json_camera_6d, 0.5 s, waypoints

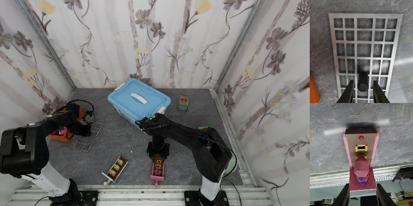R 18 287 682, 1 89 46, 99 6 -13, 41. L -416 188 838, 2 50 86, 97 19 -13, 30. Camera 803, 1 -63 -77
{"right": {"position": [0.018, 0.287, 0.682], "rotation": [0.145, -0.458, 0.877, 0.989, 0.057, -0.134], "gripper": 0.041}, "left": {"position": [-0.416, 0.188, 0.838], "rotation": [0.232, -0.842, 0.487, 0.973, 0.191, -0.133], "gripper": 0.030}}

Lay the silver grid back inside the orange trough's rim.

{"right": {"position": [0.018, 0.286, 0.682], "rotation": [0.146, -0.455, 0.878, 0.989, 0.059, -0.134], "gripper": 0.042}, "left": {"position": [-0.415, 0.191, 0.845], "rotation": [0.228, -0.845, 0.483, 0.973, 0.186, -0.135], "gripper": 0.024}}
